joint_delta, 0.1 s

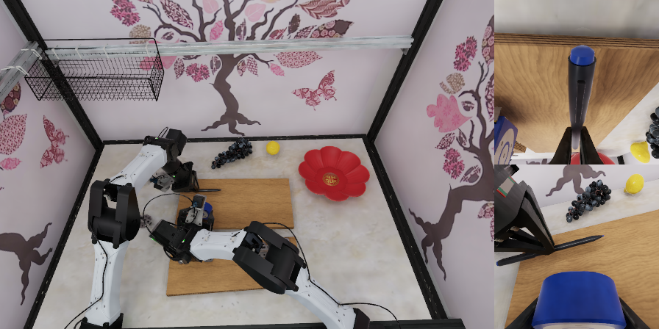R joints 63 140 100 -16 63 61, 373 102 59, 91 -17 -38, -24 -96 -13, 64. L joints -14 137 120 -66 20 -105, 465 131 59, 3 -35 -93, 100 0 4, 8. Camera -115 -47 891, 63 -1 -77, -2 -100 -1

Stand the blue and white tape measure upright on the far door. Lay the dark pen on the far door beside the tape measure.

R500519491536531494459 L497522488516499492492
